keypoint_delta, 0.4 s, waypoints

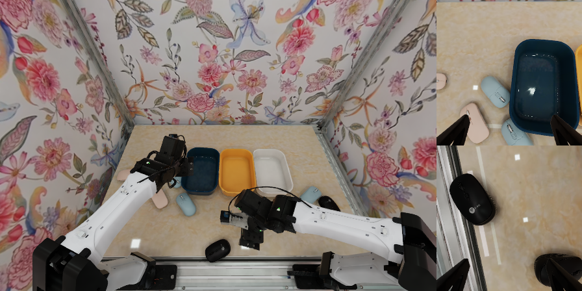R 91 695 186, -32 95 5, 16 0 99, 86. L -158 596 396, -4 77 63, 100 2 4, 91. Camera 793, 0 77 64, 100 0 0

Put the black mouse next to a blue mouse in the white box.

R395526473587505474465507447
